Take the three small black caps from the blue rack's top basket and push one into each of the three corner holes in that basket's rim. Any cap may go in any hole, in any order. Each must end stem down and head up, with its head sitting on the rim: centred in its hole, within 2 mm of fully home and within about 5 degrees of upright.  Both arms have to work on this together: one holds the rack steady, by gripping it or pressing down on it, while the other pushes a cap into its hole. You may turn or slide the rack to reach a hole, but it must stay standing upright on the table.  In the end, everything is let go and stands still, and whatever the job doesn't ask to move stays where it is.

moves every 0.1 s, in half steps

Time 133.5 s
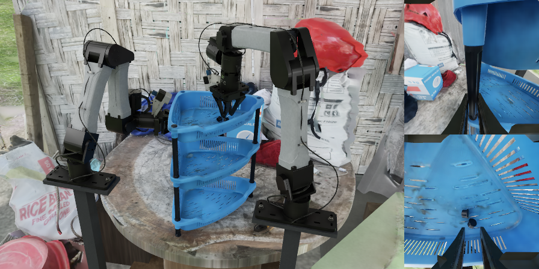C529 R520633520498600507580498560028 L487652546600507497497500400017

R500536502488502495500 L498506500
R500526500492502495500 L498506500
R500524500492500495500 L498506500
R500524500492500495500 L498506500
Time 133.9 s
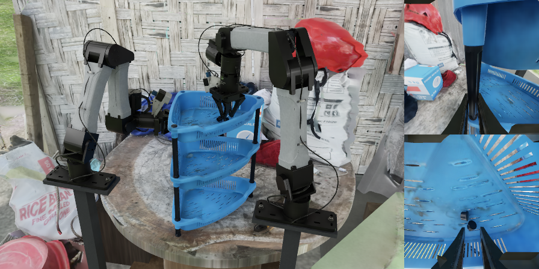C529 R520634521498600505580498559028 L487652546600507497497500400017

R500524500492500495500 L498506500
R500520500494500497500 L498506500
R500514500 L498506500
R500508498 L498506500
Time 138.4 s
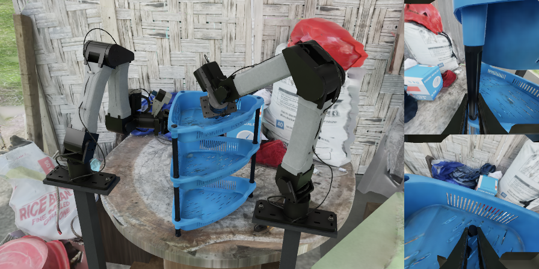C529 R514632535503554584598481509021 L487652546600507497497500400017

R500484496502498504521 L498506500
R498488496479500508513 L498506500
R496490496457500512500 L498506500
R485486505438504522500 L498506500
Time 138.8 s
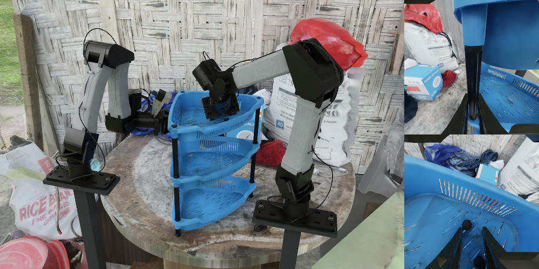C529 R517635532508569572597477511037 L487652546600507497497500400017

R472474517430508533500 L498506500
R464478519426508537500 L498506500
R460480516426510539500 L498506500
R458488516451506533500 L498506500
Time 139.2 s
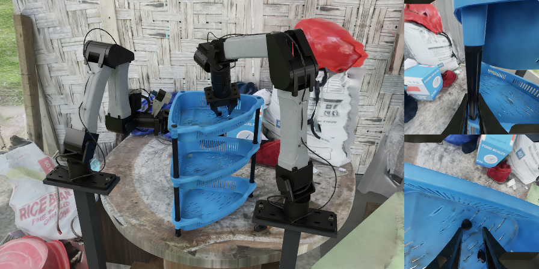C529 R518636532509594534599487510037 L487652546600507497497500400017

R456498518477502528500 L498506500
R461496512492498521500 L498506500
R469494509496498518500 L498506500
R471494507498498516500 L498506500
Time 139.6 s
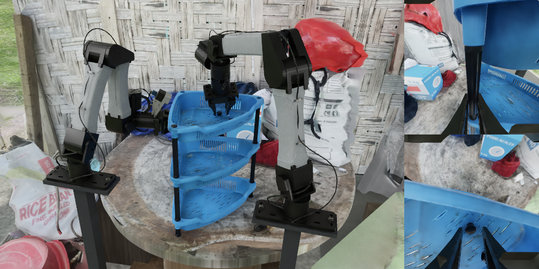C529 R517636534505596528599492509037 L487652546600507497497500400017

R473494505498498516500 L498506500
R473494507499498514500 L498506500
R473494505499498514500 L498506500
R475494508499498514500 L498506500
R475494508499500514500 L498506500
R475446508512498523500 L498506500
R473398509523498530500 L498506500
R473400509523498528500 L498506500
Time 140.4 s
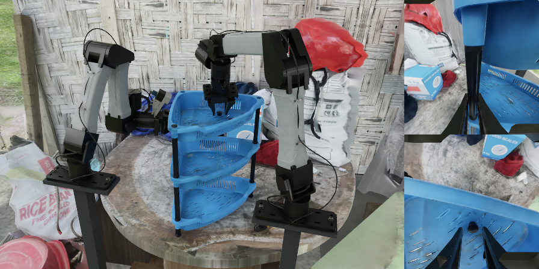C529 R515635533502596528599495510037 L487652546600506497497500400017

R477404512524498524500 L498506500
R481418514522498522500 L498506500
R485430513518500518500 L498506500
R485432513516500518500 L498506500
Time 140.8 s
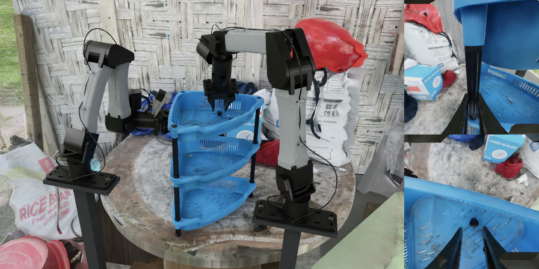C529 R515632533499595530600498510037 L487652546600506497497500400017

R485432513518500518500 L498506500
R495466514509500511493 L498506500
R509512513498500502493 L498506500
R511534511492500497495 L498506500
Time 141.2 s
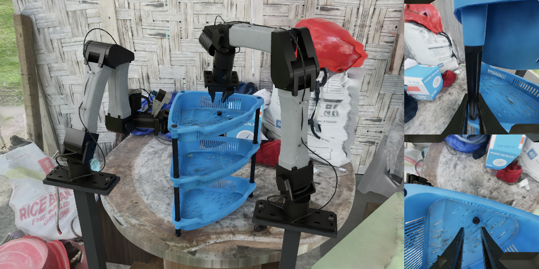C529 R514626535493593536600504509031 L487652546600506497497500400017

R509536507490498495500 L498506500
R504536502491496493500 L498506500
R504536500491496493500 L498506500
R504536500491496493500 L498506500
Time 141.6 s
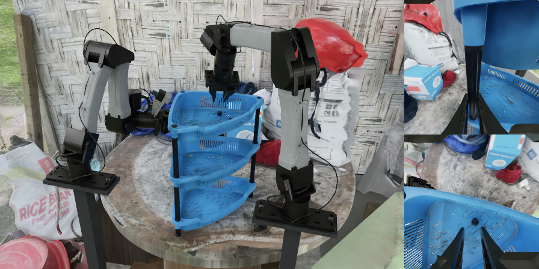C529 R514626535493593536600504509030 L487652546600506497497500400017

R504536500491496493500 L498506500
R504532500492498495500 L498506500
R504520498494498495500 L498506500
R504512496 L498506500
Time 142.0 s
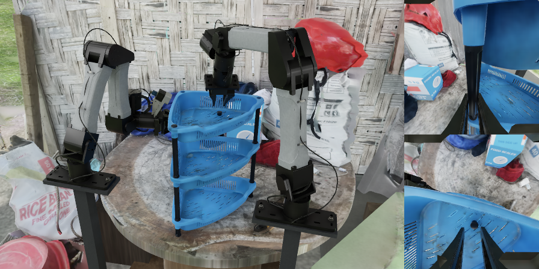C529 R515629536495594533599502510030 L487652546600506497497500400017

R502508498 L498506500
R502506498 L498506500
R502504498 L498506500
L498506500
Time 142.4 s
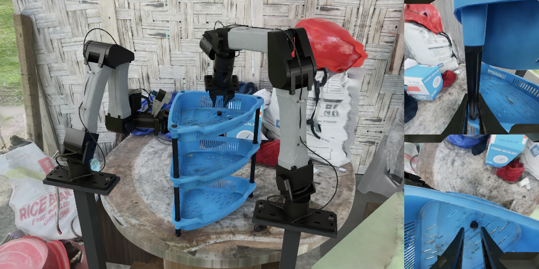C529 R515630535495595532599502511030 L487652546600506497497500400017

L498506500
L498506500
L498506500
R504512500496502498500 L498506500
R506524501492502495500 L498506500
R504532498491500493500 L498506500
R502532498491500493500 L498506500
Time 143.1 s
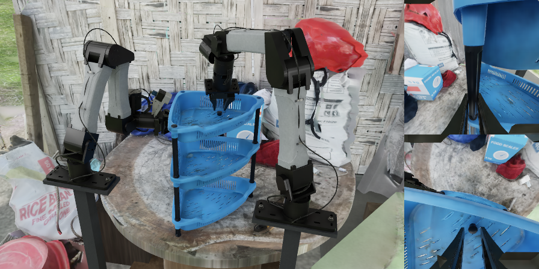C529 R515634536497596528599500510030 L487652546600506497497500400017

R502518498494500495500 L498506500
R502508498 L498506500
L498506500
L498506500
L498506500
L498506500
L498506500
L498506500
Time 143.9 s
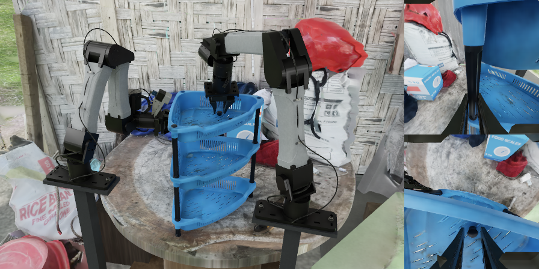C529 R515636535499596526599499510030 L487652546600506497497500400017

R500496500502500500479 L498506500
R500496500502500500479 L498506500
R500462500510500505490 L498506500
R500428502519500512494 L498506500
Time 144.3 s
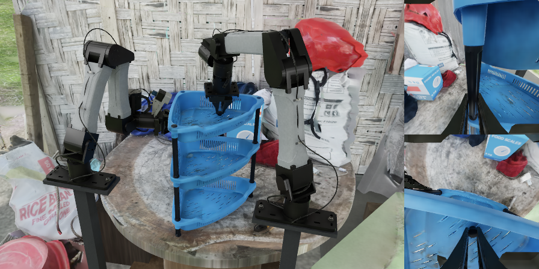C529 R516636535499596526599499510016 L487652546600506497497500400017

R552410503519498510494 L498506500
R606396506518494506494 L498506500
R644402508512490501490 L498506500
R646414506508484499490 L498506500
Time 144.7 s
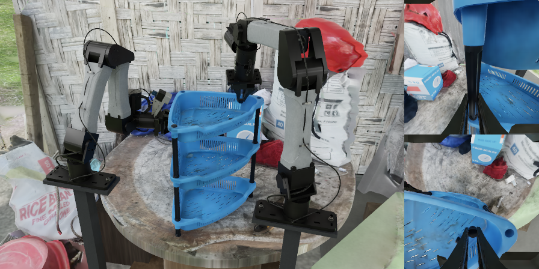C529 R536625535500596529600498507016 L487652546600506497497500400017

R600432508506480501490 L498506500
R559440512510480503490 L498506500
R543458516510488497490 L496506500
R525472512508492497490 L496506498
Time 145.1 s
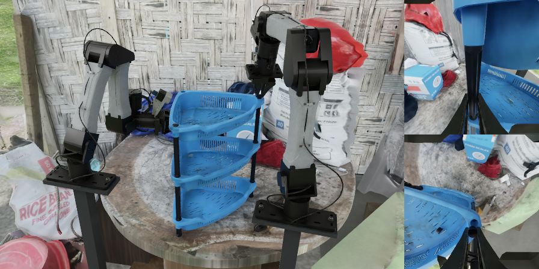C529 R547621535497596526599500513016 L488652547600507497497499400017

R501472512510494499490 L496506498
R497472512510496501490 L496506498
R497472512510498501490 L496506498
R497472512510498503490 L496506500
